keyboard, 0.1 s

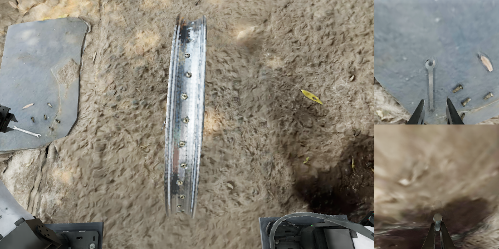R 517 850 -35, -11 99 -3, -78 -11 -62, 6. L -641 932 327, 6 99 12, 29 -13 95, 25. Camera 870, 1 94 33, 100 -1 0

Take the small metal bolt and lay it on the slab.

R> a4 r10 w8 i1 q2 j1 x6
